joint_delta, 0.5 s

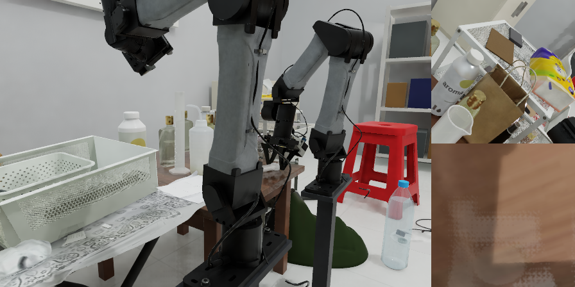R joints -26 78 37 -52 -14 88, 179 -272 20, 6 23 -97, -92 40 4, 62. L joints -7 84 73 -7 61 -22, 372 36 343, 35 -92 -15, -71 -37 60, 57. Camera -215 582 263, 59 -79 -19, -80 -60 0

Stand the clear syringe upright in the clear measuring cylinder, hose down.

R508493502501500511501 L500500500500500500499
